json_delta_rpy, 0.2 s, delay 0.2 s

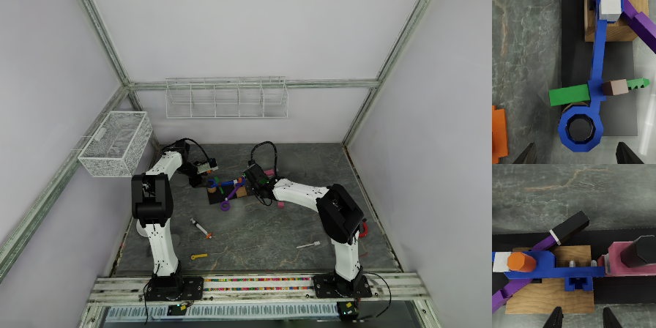R 406 6 86, 62 16 -77, 24 -97 0, 33. L 434 231 89, 15 -49 -86, -97 -26 -2, 65. Camera -114 58 871, 64 -2 -77, -2 -100 1

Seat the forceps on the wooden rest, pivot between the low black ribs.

{"left": {"position": {"x": 1.2, "y": -1.5, "z": -1.5}, "rotation": {"roll": 0.0, "pitch": -0.2, "yaw": 0.1}, "grip": 0.71}}
